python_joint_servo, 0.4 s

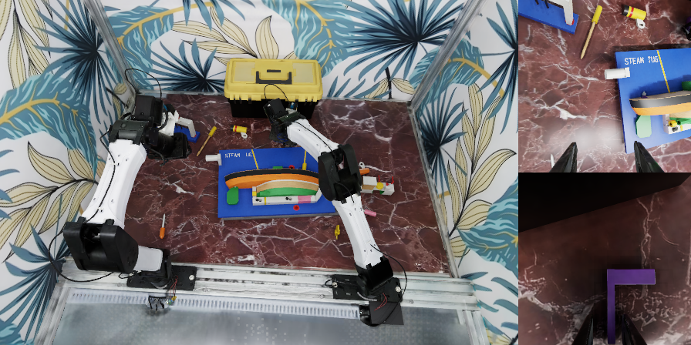R joints 30 146 126 -45 21 40, 534 -59 17, 49 -11 -86, -25 -97 -2, 23. L joints -2 77 78 -65 13 -7, 312 258 224, 42 -23 -88, -2 -97 24, 47. Camera -179 10 979, 50 2 -87, 5 -100 1
right.servo_j([0.526, 2.553, 2.202, -0.788, 0.373, 0.701])
right.gripper.move(0.023)
left.servo_j([-0.033, 1.337, 1.362, -1.128, 0.223, -0.123])
left.gripper.move(0.047)

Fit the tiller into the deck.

right.servo_j([0.524, 2.555, 2.209, -0.794, 0.379, 0.696])
right.gripper.move(0.000)
left.gripper.move(0.046)
